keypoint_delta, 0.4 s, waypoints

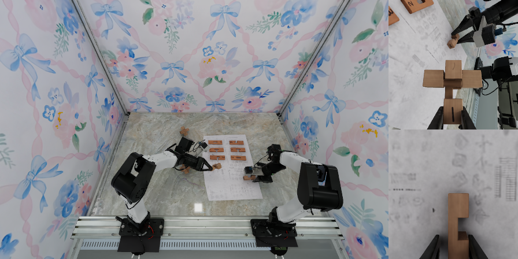R 334 862 355, -41 91 -2, -4 0 100, 31. L 84 777 373, 89 42 -17, 30 -82 -49, 18. Camera 879, 0 78 63, 100 -1 0

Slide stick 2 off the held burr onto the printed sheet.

R499501496501499504502501484 L500500500496510506504488493
